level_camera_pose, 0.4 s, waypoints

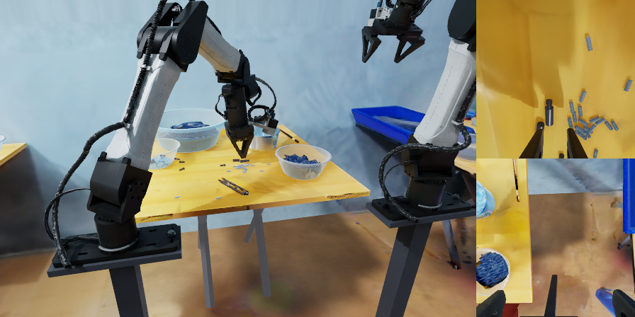R 385 50 812, -10 90 42, 98 2 18, 94. L 11 313 781, 13 99 1, 23 -2 -97, 21. Camera 346, 0 39 92, 100 0 0
R596513453490590542598502518094 L503578445513599501523498403021

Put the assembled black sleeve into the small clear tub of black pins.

L504583447513599503522500402021
